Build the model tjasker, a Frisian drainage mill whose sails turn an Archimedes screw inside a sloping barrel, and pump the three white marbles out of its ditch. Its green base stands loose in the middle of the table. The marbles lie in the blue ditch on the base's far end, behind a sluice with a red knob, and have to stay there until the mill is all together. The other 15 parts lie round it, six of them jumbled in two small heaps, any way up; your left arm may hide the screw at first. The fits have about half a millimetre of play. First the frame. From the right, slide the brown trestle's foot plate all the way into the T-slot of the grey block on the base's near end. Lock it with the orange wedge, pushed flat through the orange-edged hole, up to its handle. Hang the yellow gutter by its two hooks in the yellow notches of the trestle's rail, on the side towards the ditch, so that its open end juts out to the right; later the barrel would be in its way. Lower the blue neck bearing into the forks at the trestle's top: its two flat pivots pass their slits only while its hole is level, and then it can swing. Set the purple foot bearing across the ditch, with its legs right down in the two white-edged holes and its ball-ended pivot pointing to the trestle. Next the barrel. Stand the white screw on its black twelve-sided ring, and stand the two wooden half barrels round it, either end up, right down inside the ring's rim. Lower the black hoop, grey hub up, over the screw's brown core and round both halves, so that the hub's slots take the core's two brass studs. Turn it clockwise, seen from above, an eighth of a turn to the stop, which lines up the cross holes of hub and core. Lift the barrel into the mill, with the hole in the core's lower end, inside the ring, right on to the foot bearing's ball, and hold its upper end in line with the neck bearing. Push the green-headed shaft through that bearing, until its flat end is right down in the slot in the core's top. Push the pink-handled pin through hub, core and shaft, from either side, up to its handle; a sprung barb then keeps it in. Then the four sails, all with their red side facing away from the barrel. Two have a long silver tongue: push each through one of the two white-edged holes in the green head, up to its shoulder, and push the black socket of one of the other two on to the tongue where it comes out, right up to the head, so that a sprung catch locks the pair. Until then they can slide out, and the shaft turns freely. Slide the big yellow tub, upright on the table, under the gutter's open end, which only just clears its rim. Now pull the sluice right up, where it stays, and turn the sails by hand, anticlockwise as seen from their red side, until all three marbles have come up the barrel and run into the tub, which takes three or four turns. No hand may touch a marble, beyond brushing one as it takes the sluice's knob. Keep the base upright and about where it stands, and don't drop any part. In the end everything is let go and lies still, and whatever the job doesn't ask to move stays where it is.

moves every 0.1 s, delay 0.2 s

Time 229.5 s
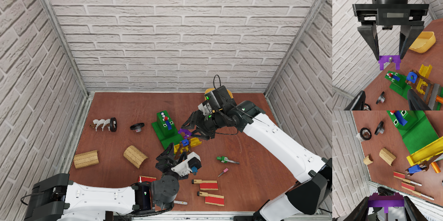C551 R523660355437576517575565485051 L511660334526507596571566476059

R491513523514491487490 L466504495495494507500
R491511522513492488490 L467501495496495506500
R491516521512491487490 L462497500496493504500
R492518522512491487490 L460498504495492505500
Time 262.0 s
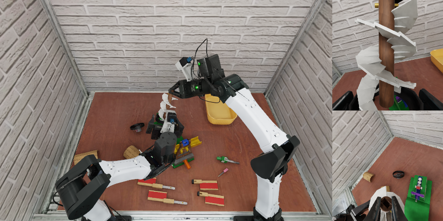C551 R508638386425555536563545563018 L500667374497507600597523501093

hold
L500501494
L501500488
L500499479
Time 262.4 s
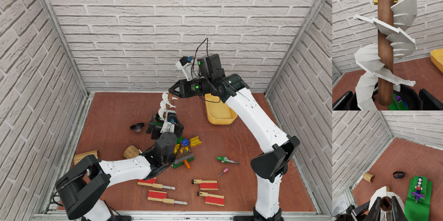C551 R508637386425554537563545563018 L500667374497507600597523501093

L498494473
L493496468498499499500
L489500466496499499500
L478514472492498501500
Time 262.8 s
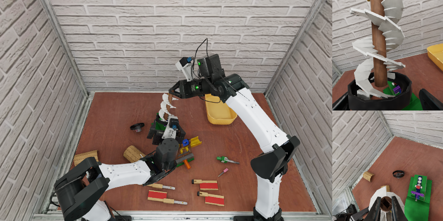C551 R508638386425555536563545563018 L502669367499509600597525499093

R500498500 L470526479489496503500
L467532485487495504500
L467534486486495504500
L466534485485496504500
